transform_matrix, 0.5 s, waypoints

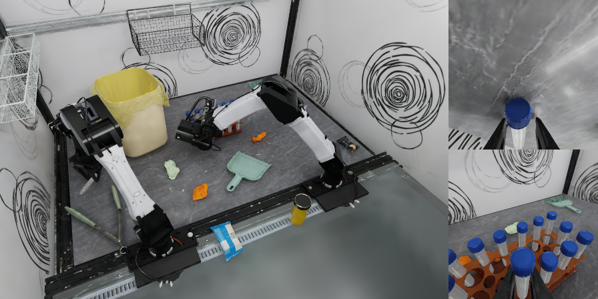R 392 -15 108, 85 -49 -20, -51 -86 -4, 13. L 358 465 18, -13 11 -99, -66 -75 0, 28. Camera -439 297 792, 66 -29 -69, -40 -92 0
right matrix: 0.157 -0.510 0.845 0.392 -0.134 -0.859 -0.494 -0.015 0.978 -0.036 -0.203 0.108; gripper: 0.013
left matrix: 0.739 -0.661 -0.131 0.358 -0.652 -0.751 0.110 0.465 -0.171 0.005 -0.985 0.018; gripper: 0.028

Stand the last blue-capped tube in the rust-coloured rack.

right matrix: 0.179 -0.511 0.841 0.391 -0.107 -0.860 -0.500 -0.014 0.978 -0.001 -0.209 0.073; gripper: 0.000
left matrix: 0.740 -0.661 -0.122 0.361 -0.651 -0.750 0.116 0.466 -0.168 -0.006 -0.986 0.017; gripper: 0.003
